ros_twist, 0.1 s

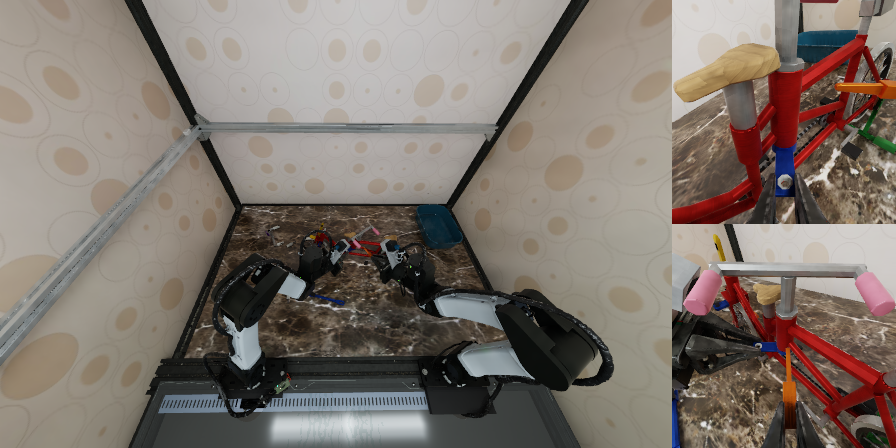R 333 -89 140, 71 63 -30, 64 -76 -9, 9. L 378 15 107, 64 -72 -25, -77 -62 -17, 14. Camera -55 63 793, 65 -1 -76, -1 -100 1

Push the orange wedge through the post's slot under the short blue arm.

right_twist: {linear: {x: 0.013, y: 0.021, z: -0.066}, angular: {x: 0.00, y: 0.00, z: 0.00}}
right_gripper: {position: 0.000}
left_twist: {linear: {x: 0.000, y: 0.000, z: 0.000}, angular: {x: 0.00, y: 0.00, z: 0.00}}
left_gripper: {position: 0.000}
